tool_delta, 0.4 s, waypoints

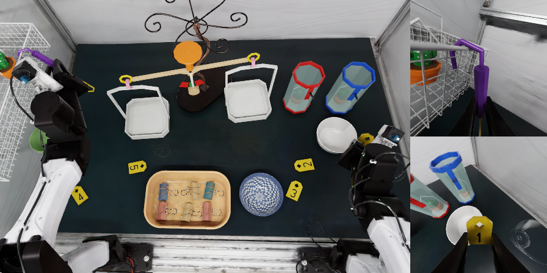R 377 749 275, 34 55 76, 85 16 -49, 35. L -400 545 426, -39 -3 92, 88 -29 37, 14. Camera 876, -6 92 39, 100 7 0

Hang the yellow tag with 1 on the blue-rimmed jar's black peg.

R542469523526524473493 L491497500501496501486
